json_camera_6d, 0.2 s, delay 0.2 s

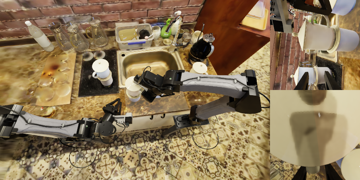R 62 23 673, -30 19 94, 61 -72 34, 35. L -85 66 629, 42 -71 57, 11 66 74, 29. Camera 761, -1 -45 -89
{"right": {"position": [0.062, 0.023, 0.673], "rotation": [-0.735, -0.671, -0.096, 0.609, -0.716, 0.341], "gripper": 0.035}, "left": {"position": [-0.085, 0.066, 0.629], "rotation": [0.902, 0.245, -0.355, 0.111, 0.664, 0.740], "gripper": 0.029}}

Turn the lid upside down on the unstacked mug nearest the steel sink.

{"right": {"position": [0.105, -0.018, 0.634], "rotation": [-0.556, -0.821, -0.130, 0.767, -0.567, 0.301], "gripper": 0.036}, "left": {"position": [-0.021, 0.036, 0.591], "rotation": [0.491, -0.305, -0.816, 0.785, 0.561, 0.263], "gripper": 0.030}}
